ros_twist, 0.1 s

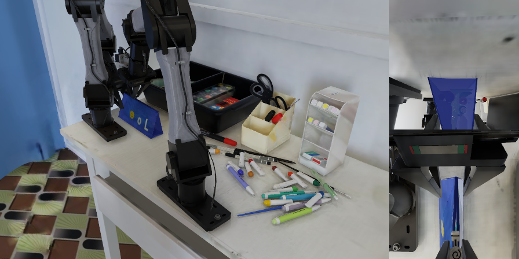R 107 196 102, -2 32 -95, 100 3 -1, 14. L 99 254 46, 3 -68 -73, 100 5 -1, 34. Camera -363 -685 530, 55 67 -50, 77 -63 0

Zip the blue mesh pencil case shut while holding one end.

right_twist: {linear: {x: 0.002, y: 0.013, z: 0.008}, angular: {x: 0.11, y: -0.01, z: -0.01}}
right_gripper: {position: 0.008}
left_twist: {linear: {x: 0.000, y: 0.000, z: 0.000}, angular: {x: 0.00, y: 0.00, z: 0.00}}
left_gripper: {position: 0.027}
